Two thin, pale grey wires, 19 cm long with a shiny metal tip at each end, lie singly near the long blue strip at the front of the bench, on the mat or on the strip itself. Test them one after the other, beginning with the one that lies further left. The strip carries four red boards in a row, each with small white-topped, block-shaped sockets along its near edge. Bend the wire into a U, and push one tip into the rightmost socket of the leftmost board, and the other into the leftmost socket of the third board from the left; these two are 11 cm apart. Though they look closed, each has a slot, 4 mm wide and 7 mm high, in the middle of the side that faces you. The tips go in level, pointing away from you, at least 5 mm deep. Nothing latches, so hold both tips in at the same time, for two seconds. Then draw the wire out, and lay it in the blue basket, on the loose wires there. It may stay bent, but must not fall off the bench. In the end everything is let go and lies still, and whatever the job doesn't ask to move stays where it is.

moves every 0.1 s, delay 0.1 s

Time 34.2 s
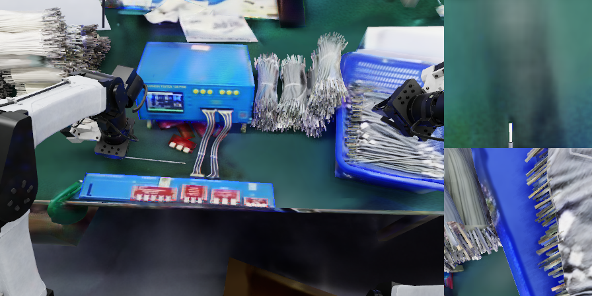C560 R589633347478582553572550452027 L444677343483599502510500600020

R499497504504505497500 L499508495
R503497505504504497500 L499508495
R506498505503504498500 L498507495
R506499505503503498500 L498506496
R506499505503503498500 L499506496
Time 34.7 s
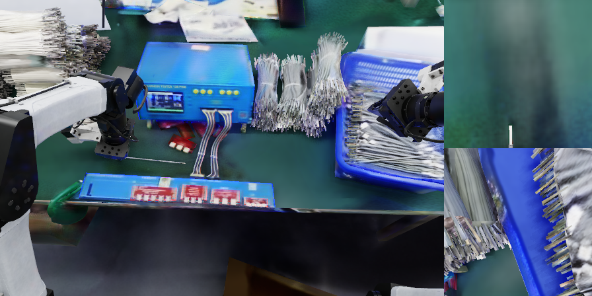C560 R587632346479581554571551451027 L444678343483599501510500600020

R506499504503502498500 L499505497
R505499504503502498500 L500503498
R503499503 L499503499
R502499502 L500503499
L499503499
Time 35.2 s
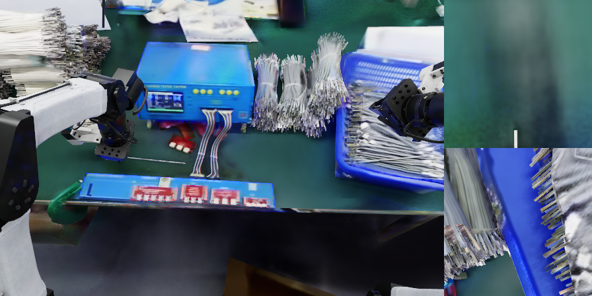C560 R588632348481580557571551452027 L444678342483599501510501600020

L500503499
L500503499
L500503499
L499503499
L499503499
L500503498
R489500498500501500500 L500503498500500500480
R479500497501502499500 L500503499500500500480
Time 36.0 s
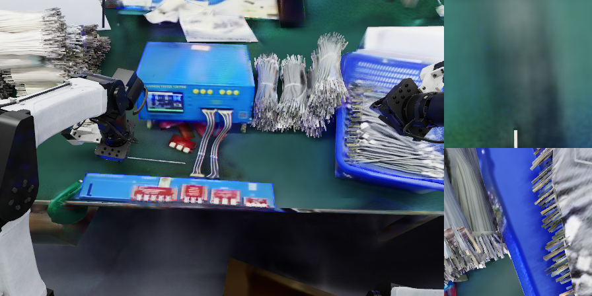C560 R588632348482580557571551451027 L443678342483599500510501600013

R463499495503505499500 L500493501501500500493
R453497496505507499500 L501483503
R450497497506511498500 L508464499498496495500
R452496500506513498500 L516443496496493490500
R456497501506516498500 L529438491492488481498
